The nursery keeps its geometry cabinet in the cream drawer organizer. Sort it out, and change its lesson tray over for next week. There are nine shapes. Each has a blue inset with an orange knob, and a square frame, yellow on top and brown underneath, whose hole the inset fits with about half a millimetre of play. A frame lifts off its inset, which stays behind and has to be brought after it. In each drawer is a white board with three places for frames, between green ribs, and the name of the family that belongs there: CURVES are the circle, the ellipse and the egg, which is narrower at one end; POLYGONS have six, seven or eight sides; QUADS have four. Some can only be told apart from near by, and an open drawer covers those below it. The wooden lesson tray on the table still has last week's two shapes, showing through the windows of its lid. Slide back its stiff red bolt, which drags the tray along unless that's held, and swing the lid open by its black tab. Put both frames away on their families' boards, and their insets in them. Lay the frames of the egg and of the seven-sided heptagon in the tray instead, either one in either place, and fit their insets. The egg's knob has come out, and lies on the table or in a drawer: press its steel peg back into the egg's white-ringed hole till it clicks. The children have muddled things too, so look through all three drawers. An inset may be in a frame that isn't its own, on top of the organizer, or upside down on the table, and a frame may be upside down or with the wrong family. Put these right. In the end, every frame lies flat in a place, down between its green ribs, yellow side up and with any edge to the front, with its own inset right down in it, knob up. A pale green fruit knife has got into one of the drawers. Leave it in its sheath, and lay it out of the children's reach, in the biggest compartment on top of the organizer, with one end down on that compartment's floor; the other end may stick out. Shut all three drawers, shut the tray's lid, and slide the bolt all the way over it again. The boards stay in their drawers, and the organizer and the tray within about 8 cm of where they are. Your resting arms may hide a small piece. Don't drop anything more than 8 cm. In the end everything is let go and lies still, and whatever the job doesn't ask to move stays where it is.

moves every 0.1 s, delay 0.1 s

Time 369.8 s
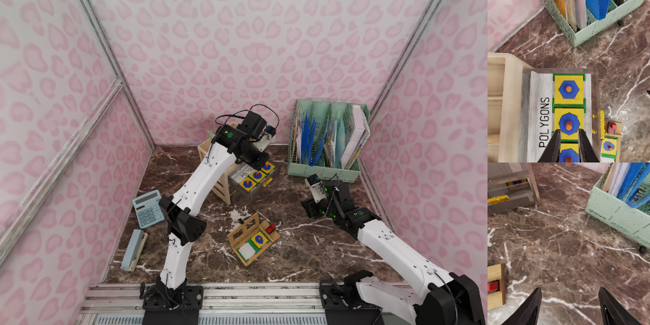C550 R562685357477571567592493539063 L514652378536586537572500430019

L476513489491498509518
L488509493495499505528
L497503494498501503520
L491506487496501504516
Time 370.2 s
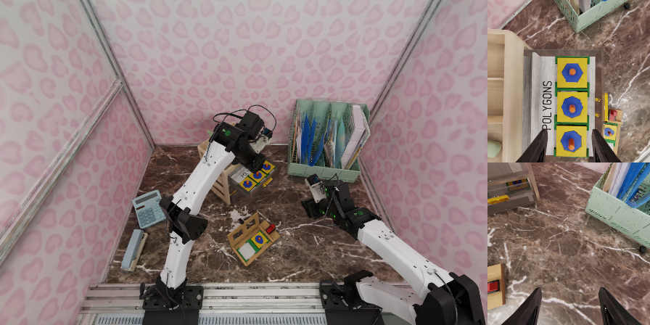C550 R562685357477571567592493539063 L510653375531590532572500431046

L482509481493500506506
L479510478492500507500
L480509482493500506500
L483510486494499506500
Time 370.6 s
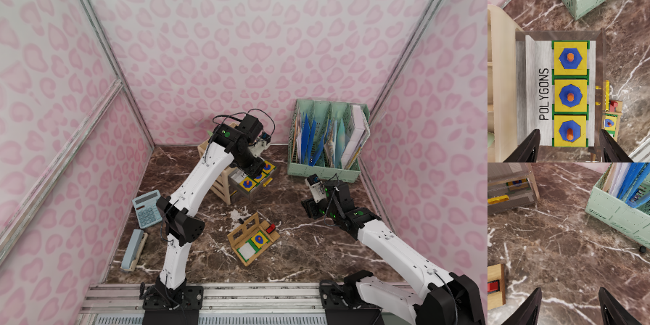C550 R562685357477571567592493539063 L507655372528592528572500430061

L485513488494499505500
L488513492496499504500
L491512495498499503500
L494508499
